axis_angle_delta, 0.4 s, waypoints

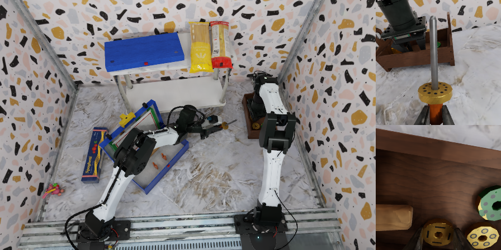R 483 -373 33, 1 -7 -100, -100 -9 -1, 36. L 407 -187 71, 9 -96 -27, -98 -4 -19, 15. Camera -121 -12 949, 53 -3 -85, -5 -100 0

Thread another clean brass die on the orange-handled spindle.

right position: -0.4 0.1 2.5; rotation: 0.04 1.00 -0.05 0.8; gripper: 0.0
left position: 0.0 0.0 0.0; rotation: -0.65 -0.76 0.09 0.1; gripper: 0.0
